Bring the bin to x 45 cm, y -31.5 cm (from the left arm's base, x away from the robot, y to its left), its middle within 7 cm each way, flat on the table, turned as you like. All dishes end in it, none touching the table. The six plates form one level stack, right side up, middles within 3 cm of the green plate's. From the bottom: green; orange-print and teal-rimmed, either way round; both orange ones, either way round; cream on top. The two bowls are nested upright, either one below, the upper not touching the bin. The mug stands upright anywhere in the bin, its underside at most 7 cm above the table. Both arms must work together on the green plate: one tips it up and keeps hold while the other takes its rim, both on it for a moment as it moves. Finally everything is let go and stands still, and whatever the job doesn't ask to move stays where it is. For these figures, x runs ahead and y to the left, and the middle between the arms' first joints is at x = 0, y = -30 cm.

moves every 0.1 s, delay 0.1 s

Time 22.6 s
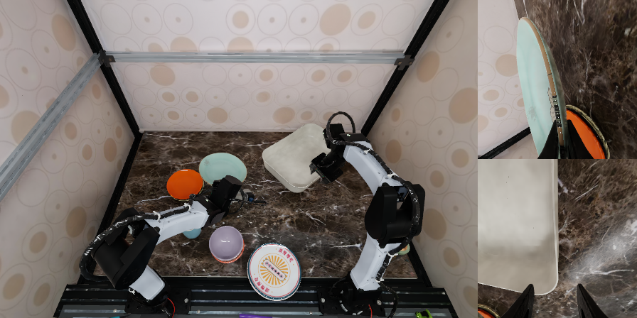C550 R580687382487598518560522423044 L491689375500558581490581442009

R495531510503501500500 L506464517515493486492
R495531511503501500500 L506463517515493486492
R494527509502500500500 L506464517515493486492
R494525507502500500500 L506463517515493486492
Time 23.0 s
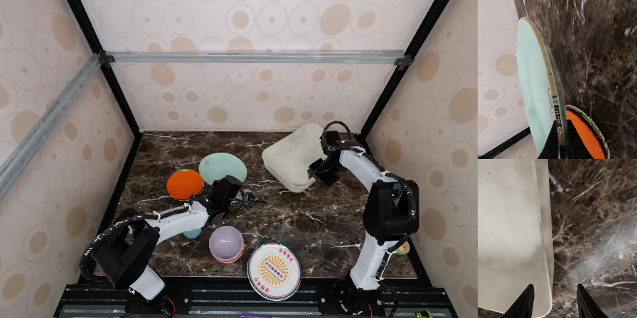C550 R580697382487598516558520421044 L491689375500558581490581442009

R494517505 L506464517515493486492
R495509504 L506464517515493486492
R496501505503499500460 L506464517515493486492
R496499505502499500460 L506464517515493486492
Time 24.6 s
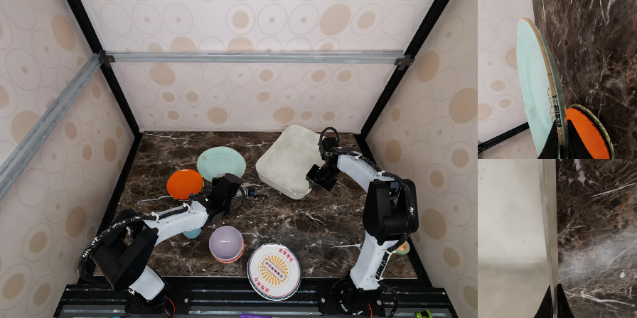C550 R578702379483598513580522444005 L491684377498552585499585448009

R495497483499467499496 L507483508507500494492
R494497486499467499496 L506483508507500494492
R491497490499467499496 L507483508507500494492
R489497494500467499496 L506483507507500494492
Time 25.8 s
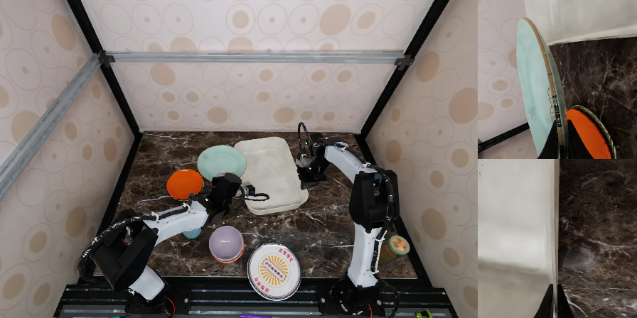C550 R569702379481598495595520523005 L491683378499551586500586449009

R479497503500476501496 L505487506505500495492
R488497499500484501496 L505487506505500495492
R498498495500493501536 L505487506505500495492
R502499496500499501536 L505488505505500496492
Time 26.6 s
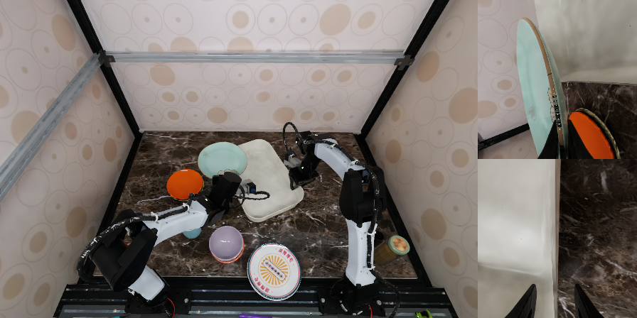C550 R564703380482598490588520542039 L492681379500548588503588452009

R508450498499500501500 L501498501
R508444508504499502500 L501498501
R507462504 L501498501
R505482495 L501498501
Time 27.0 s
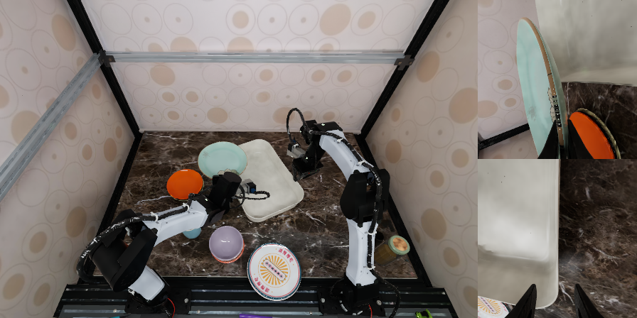C550 R565689384481598495588519543039 L493681379501547588503588453009

R503498490495499500500 L501498501
R502500491496499500500 L501498501
R501500494497499500500 L501498501
R501500496
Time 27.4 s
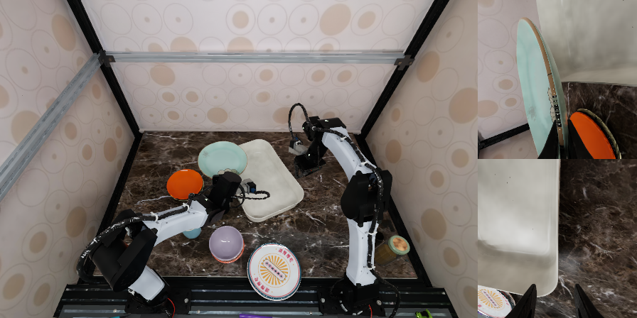C550 R566687383481598494588519543039 L493680379500547588504588453009

R501500496
R501500497
R501499498
R501499498
R501499498
R501498498
R501498498
R500498498
R500498498
R500498498
R501498498
R500498498
R500498499
R500498499
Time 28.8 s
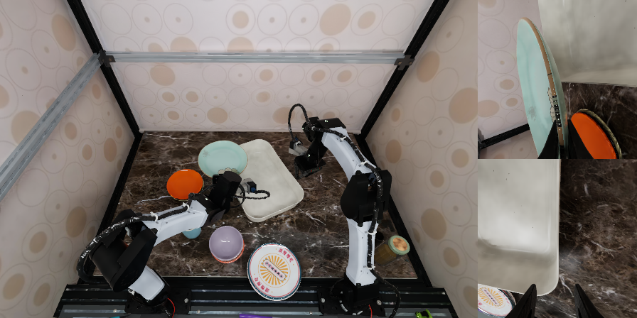C550 R566687382482598493588520543039 L493680379501547589504588453009

R500498499
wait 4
R498496485498501507500 L510510502496498502492
R496495470497502513500 L521519504493496505492
R495493464497503516500 L524525505491494506492
R493486464500503519500 L530532503488495507492
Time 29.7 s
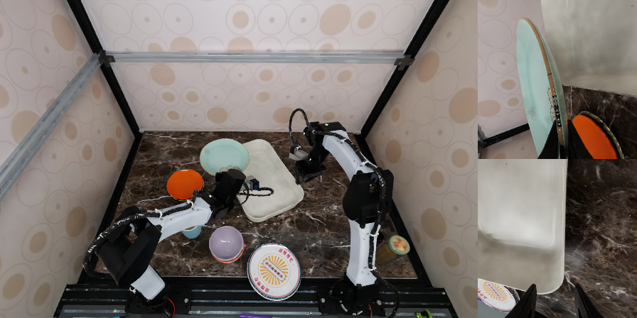C550 R566690376477596486588527540039 L497679382499546589504589454009

R489484468503503521500 L527535501487495507492
R488490468502503520500 L523532503488494507492
R489497466501503520500 L521532503490494505492
R490500465501503520500 L519533503492494504492
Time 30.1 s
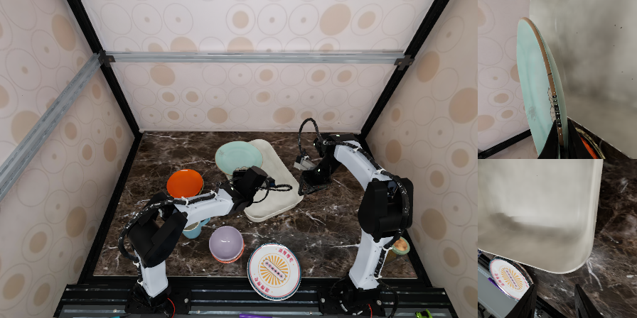C550 R565689363462591484584542535039 L510684385497552585504585448009

R492502464500503519500 L518534503493494504492
R492501465500503519500 L511538501494495504492
R491502465500503519500 L504540500495495503492
R492503463500503519500 L498541499497495503492
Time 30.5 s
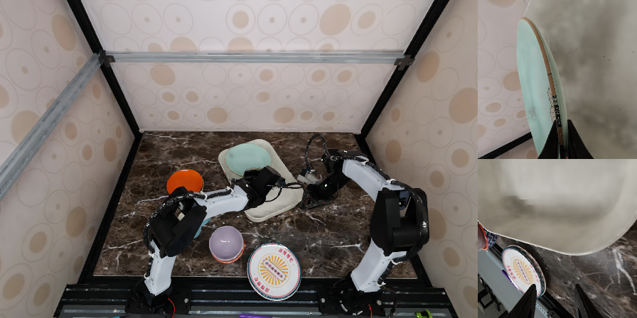C550 R564693350448583481578556529039 L519690387497555583506583445009

R492503462499503519500 L496542499497496503492
R492503462499504520500 L494543498498496503492
R492503463499503519500 L491543495497497504492
R493503461499503519500 L488542492496497506492
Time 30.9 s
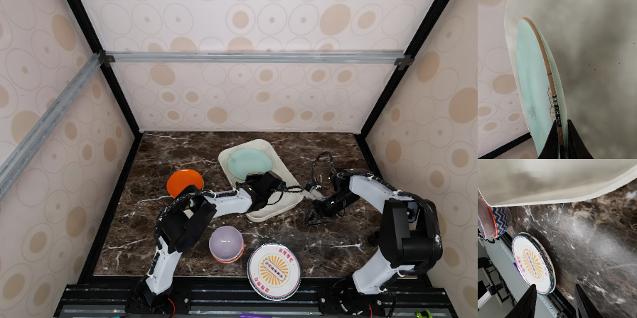C550 R564696336435573479569569522039 L521698388497556583508583445009

R493502461499503519500 L485542488494498508492
R493502461499504519500 L484540487493498509492
R494503460499503518500 L484538487492498509492
R494504459499503518500 L484537487492499508492
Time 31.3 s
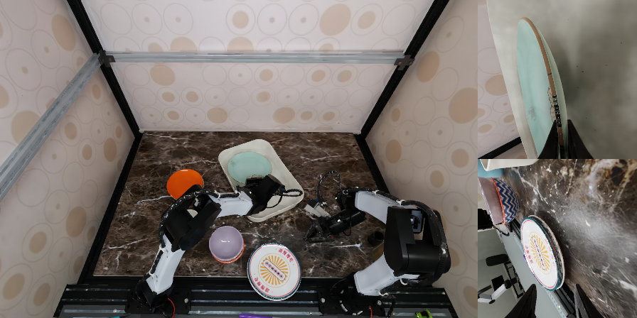C550 R563700323424561477559579515039 L521703388496557582507582444009

R495504460499502517500 L484538486492499508492
R495500474501501512500 L484541485491499508492
R495496487502501508500 L485544484490500509492
R495494496502501506500 L483550482489500510492
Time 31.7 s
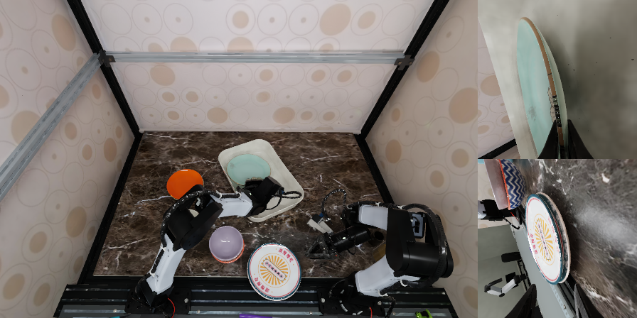C550 R563702313417551477549586512039 L520706387495558581506582443009

R496495495500501505500 L481556479487501510492
R496495495500501504500 L481550479488500510492
R496495495499502504500 L481548479487501511492
R496495495498502504500 L480541478487501512524
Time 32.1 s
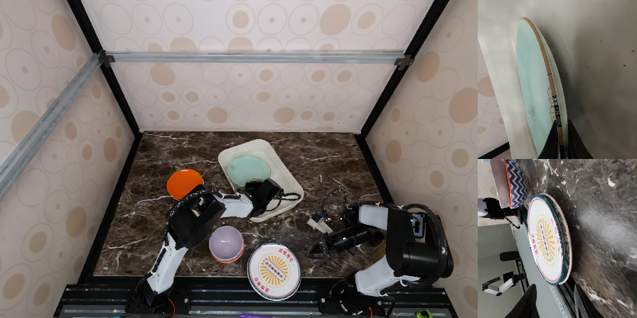C550 R563702313416550478548586515039 L520709388495557582507582443009

R496496495498502503500 L479534479486501512524
R497496494498502503500 L479529478485501513518
R497496494498502503500 L479524477484501513500
R497496494498502503500 L480522471479502513500
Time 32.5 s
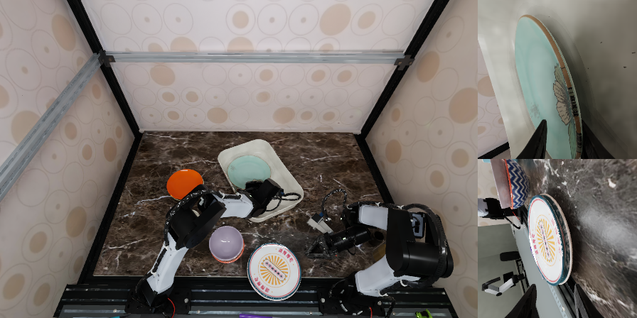C550 R563702313416550478548587515039 L520709388495558582506582443031

R496496494498502503500 L480520465475502511500
R496496494498502503500 L482515464474501509500
R497496495498501503500 L483512465475499507500
R497496497 L485501467479499506500
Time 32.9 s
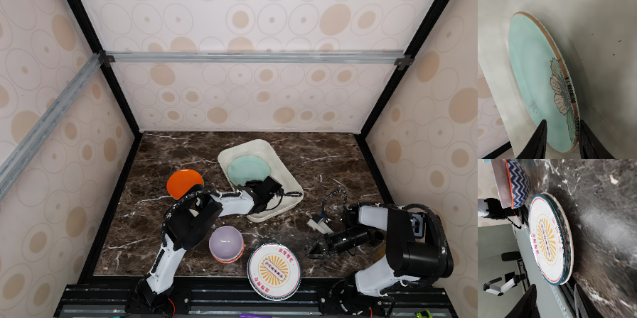C550 R562702312416549478547587514039 L520707385493564576504577436031

R498496497 L484492466482500507500
R498496497 L484487466485500507500
R498496497 L484495469486500507500
R498496497 L484505470486501509500
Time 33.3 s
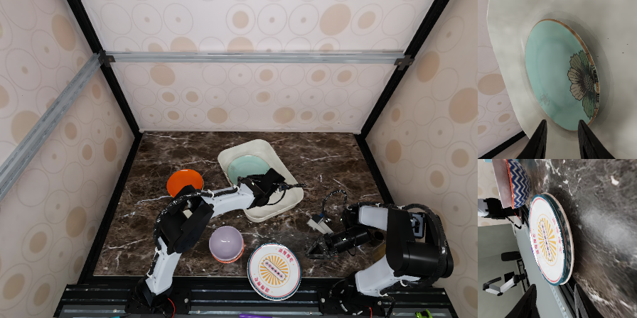C550 R562702312416549478547587515039 L522694384496565576509576435031

R498496497498501502500 L481517470484501511500
R498497496 L481520470484501512500
R498497497 L482517471485501511500
R498498497 L483515473486501510500
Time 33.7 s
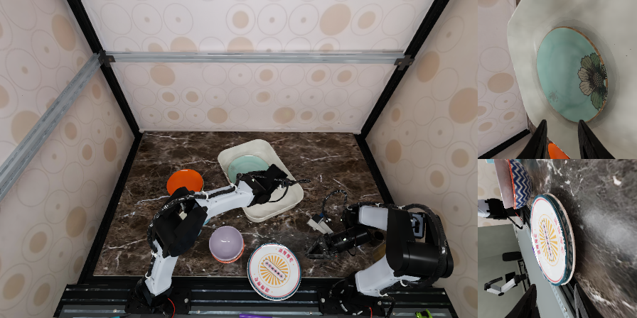C550 R562702312415548479546588514039 L522688383497565576510576435031

R499498497 L483517474486500510500
R499498497 L482520475486500511500
R499498497 L482522475486500511500
R499499497 L481523475486501511500
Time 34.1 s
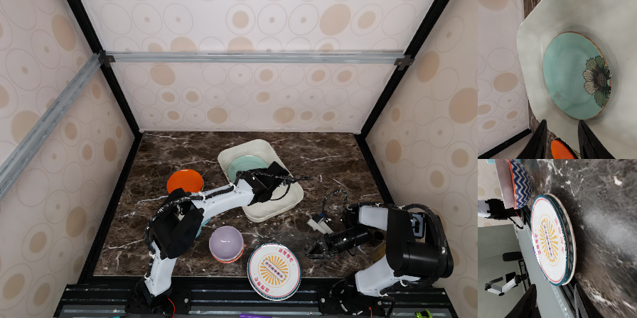C550 R562701312415548479546588514039 L524684382498564577512576436031

R499499497 L481521475486501511500
R499499497 L482523476486501511500
R499499497 L482526477486501511500
R499499497 L482529477486501511500
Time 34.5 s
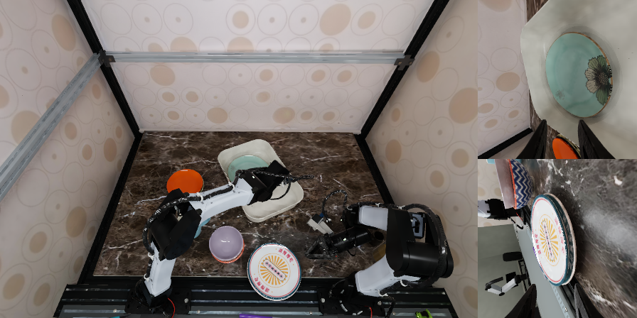C550 R562701312415548479546588514039 L524682382499564577512576437031

R499499497 L481531477485501512500
R499499497 L481531477485501512500
L481531477485501512500
L481530477486501512500
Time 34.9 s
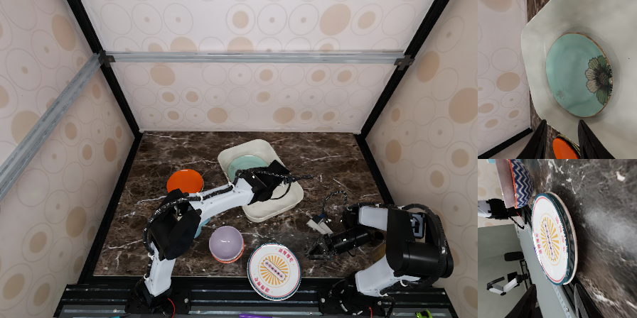C550 R562701312415547478545588513039 L524681382499564577512576436031

L482531477486501511500
L483529478486501511500
L483529479487501511500
L483529479487501511500
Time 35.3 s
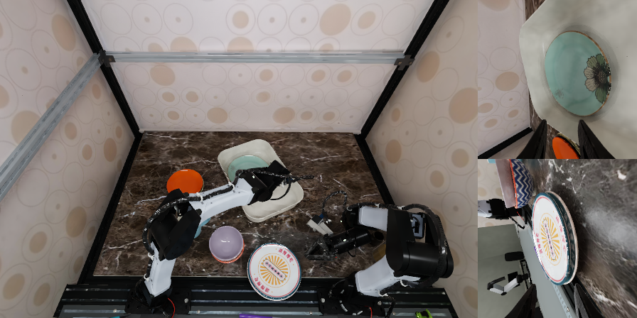C550 R562701312414547478545588513039 L523682381498565576511576436031

L483528479487501510500
L483528480487501510500
L483528480487501510500
L483528480487501510500
L483528480487501510500
L483528480487501510500
L484527480487501510500
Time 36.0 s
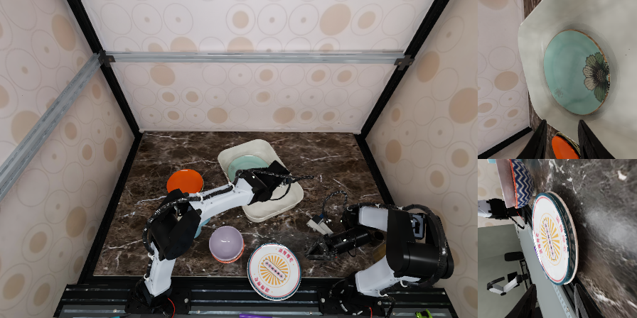C550 R562701312414547478545588513039 L523682381498566575511575435031

L485525482489501509500
L487520485491501508500
L489517488493501507500
L490514489493501507500
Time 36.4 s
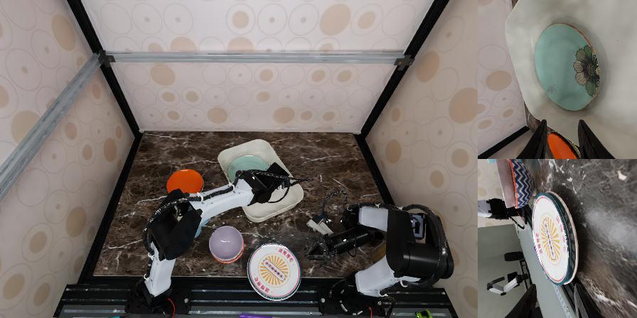C550 R562701312414547478545588513039 L521685379496569572509572432031

L490513490494500507500
L491513490494500507500
L491513490494500506500
L491512491494501506500
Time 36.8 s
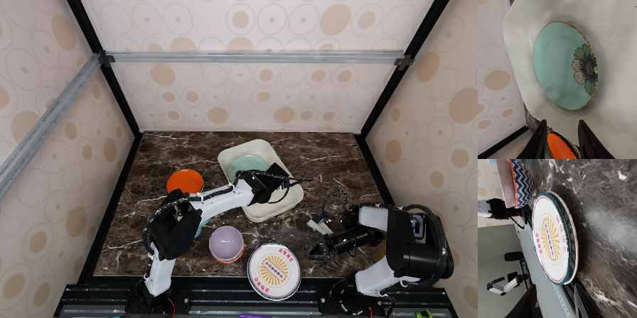C550 R562701312414547478545588513039 L521686378496569572508572431031

L491512491494501506500
L491512491494501506500
R496511504503501500500 L483514490494495501515
R493523508506501500500 L475515489493489495515
R491526507506501500500 L469516487493484490508
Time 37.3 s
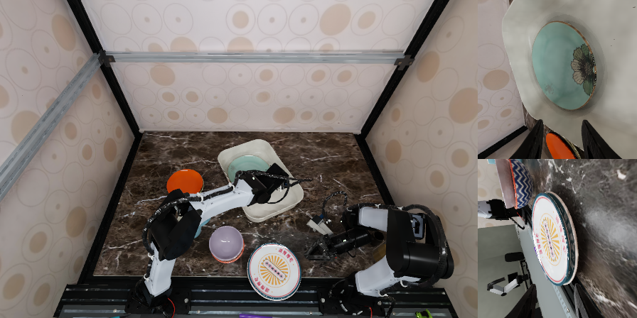C550 R561702311414547479545588513039 L520687377496570571511571431042

R490525507504501500500 L468514489494481486500
R490521507504501501500 L467511491495479484500
R490518508504501501500 L468511492495479482500
R486514507504501501500 L470510492495479482500
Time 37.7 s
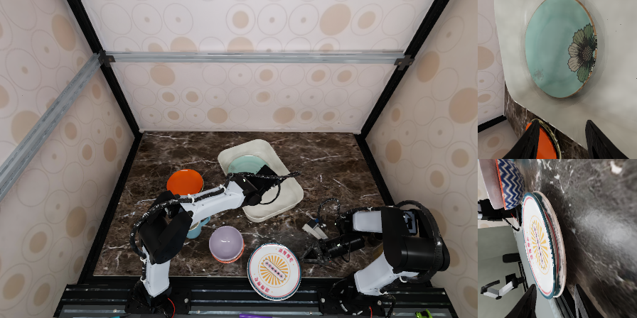C550 R559708311414547480545588514039 L512688375494573568533566432046

R483510506504501501500 L471508492495479482500
R481506500501501501500 L472506492495479482500
R482504498499501499500 L472505491494480482500
R488504501 L471505491494480482500
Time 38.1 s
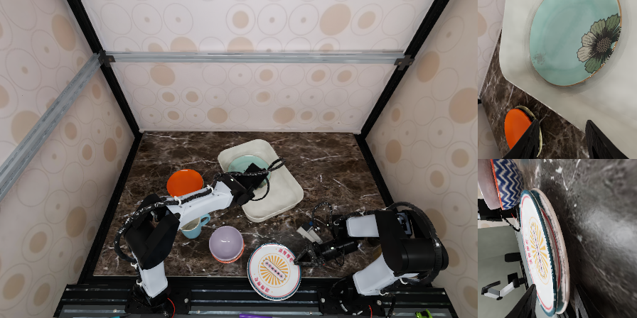C550 R553710308414546478544589513039 L505687374496575566559555441046

R494504505 L471505491494480482500
R498504509502502499500 L472506491494480482500
R499504508503501499500 L473507490493480482500
R499504507504500499460 L473508490493480482500
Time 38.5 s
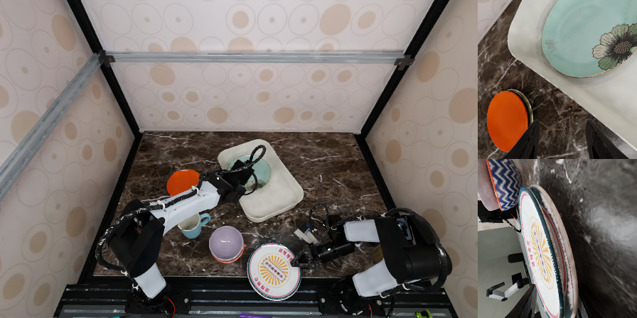C550 R551710307414545478545589509039 L497685374499576565580540455046

R499504507505500499460 L473508490493481482500
R499503506504499499483 L473508490493481483500
R501507507505499497487 L474507490493481482500
R502508507506498496487 L475507490493481482500
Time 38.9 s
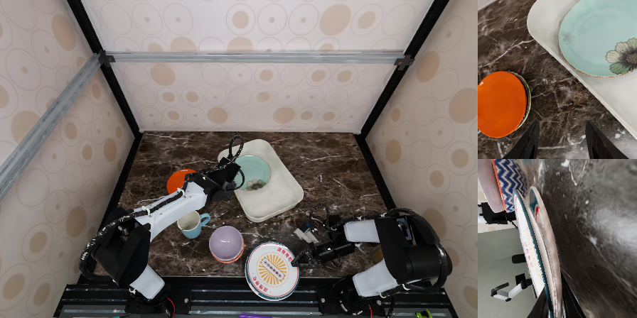C550 R551709307412543479542590507013 L489683373501577563594521472046

R502509507506498496487 L475508489493481482500
R498494504502500501490 L476508489493482483500
R495479502498501506490 L477509490493483483500
R494476501497501507490 L482510491493487487500
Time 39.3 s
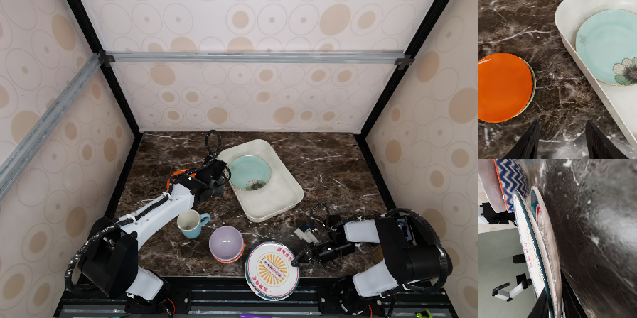C550 R551709307412542479542591506013 L482681372504577563599503490046

R494465501496501508490 L483510491493488487500
R494454502495502509490 L483510490493487487500
R493453504496502510490 L484511490493489489500
R493446505497503512490 L483510490493489489500
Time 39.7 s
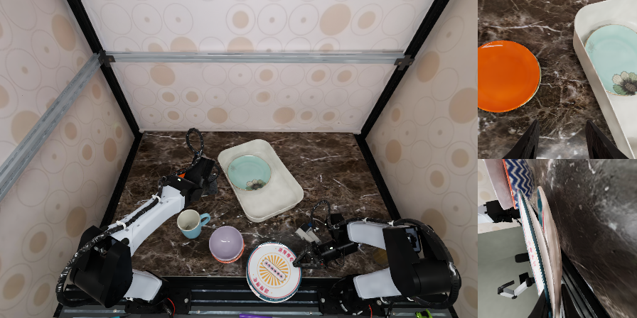C550 R551703306412543477543590504012 L476680372507577563599485507046

R493442504496503513490 L483510490493489488500
R493443504496503513490 L484511490493490489500
R492439510502503514490 L483510491493488487500
R492437515506504515490 L483510491493487486500
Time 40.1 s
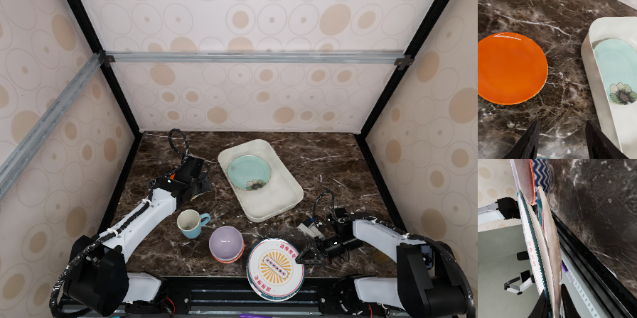C550 R551693306413542475542590503012 L471678371509577564594473519046

R491443517507504515490 L485511491493489488500
R491455514504504515490 L484510490493488487500
R491467509501504514490 L482510490493487485500
R492472508499504514490 L478513490493485482500
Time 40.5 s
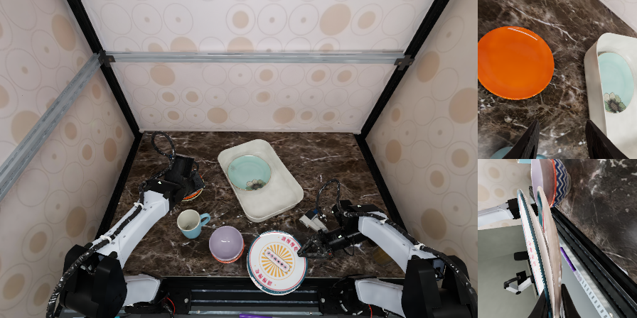C550 R551684308412542477541591509012 L466677371511576564586460533046

R491472509501504514490 L477517490493484481500
R491473510501504514490 L479525490493484480500
R491473511502504514490 L481531491493484479500
R491473511502504514490 L481539491493484479500
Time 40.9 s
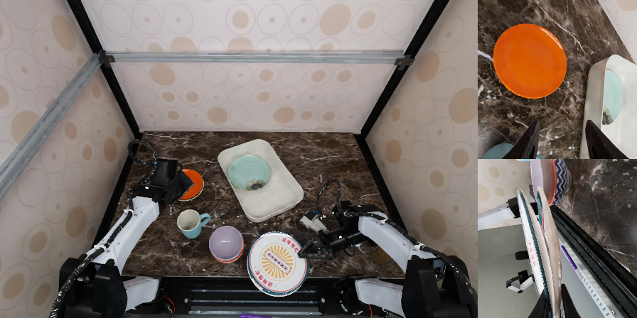C550 R551684307412542477541591508012 L456679370512575565569446549046

R491473511502504514490 L482542493494484478500
R491473512502504514490 L484541494495485479500
R491473512502504514490 L487535496497487481500
R491473512502504514490 L490531498497490484500
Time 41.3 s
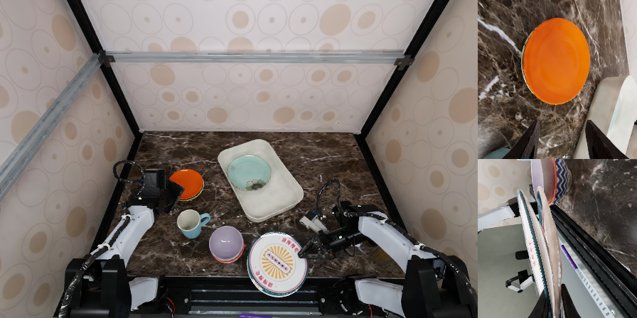C550 R551684307412542476541591508012 L449690368514574565546437562046

R491473512501505514490 L496523498497495489500
R491474512501505514490 L497523497496496490500
R491474512501505514490 L498523496495497491500
R491474512501505514490 L496527493494497492500
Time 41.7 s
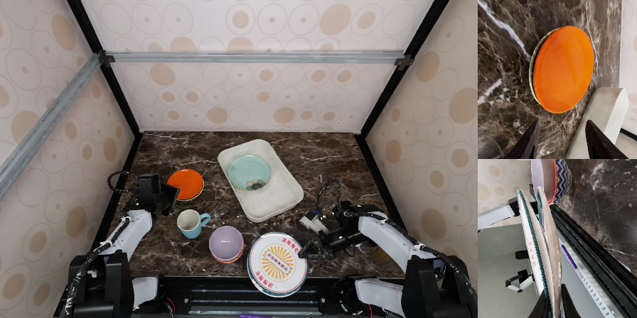C550 R551684307412542476541591508012 L446693369516571568532431565046

R491474512501505514490 L497527492493497493500
R491474512501505514490 L498525492494498493500
R491474512501504514490 L498524493494498494500
R491476510501504514490 L498525492493498494500
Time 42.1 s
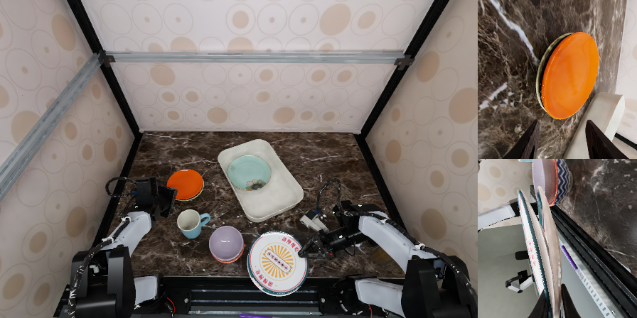C550 R551683308412541477541591509012 L444696369516570569525429566046

R492480507500504512490 L498525491493498494500
R493483505499504511490 L499522491493499495500
R493484504499503510490 L501520491494501496500
R493484504499503510490 L503518491494502497500
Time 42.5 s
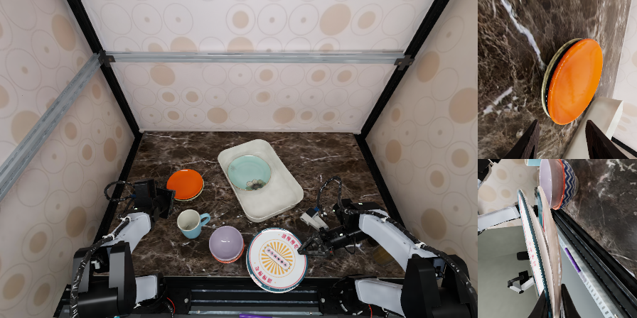C550 R551681309411539478538592509012 L442698369516570570520429567046

R493484505499503510490 L503519491493502497500
R493484505499503510490 L503519491493502497500
R493484505499503510490 L503519491493502498500
R493484505499503510490 L502518491493502498500
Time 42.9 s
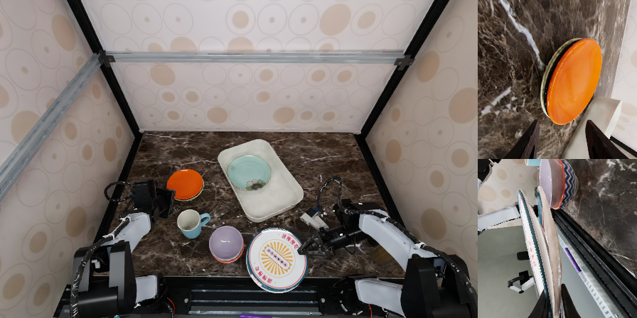C550 R551681309411539478538592509012 L442698369517569570520428567046

R493484505500503510490 L502518490493502498500
R493485505500503510490 L503519490492502498500
R494488504500503508490 L503518490493502498500
R495490503500502507490 L503519490493502498500
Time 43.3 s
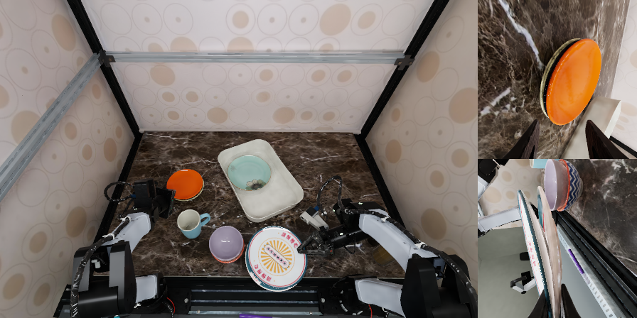C550 R550680309409537479535593509012 L442698369517569570520428567046

R496491503500502506490 L503519490492502498500
R496491503500502506490 L503519490492502498500
R496491503500502506490 L503518490492502498500
R496491503500502506490 L503519490492502498500
R496491503500502506490 L503519490492502498500
R496491503500502506490 L503519490492502498500
R496492502500502506490 L503519490492502498500
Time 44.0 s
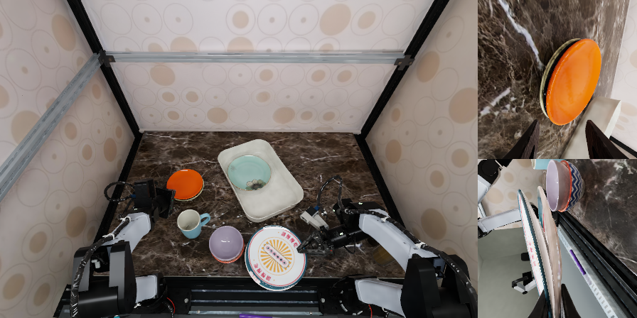C550 R550679309409535479534594508012 L442698369517569570520428566046

R497494502500501504490 L503519490492502498500
R499497501 L502516490493502498500
L502511491495501499500
L501508493497501500500
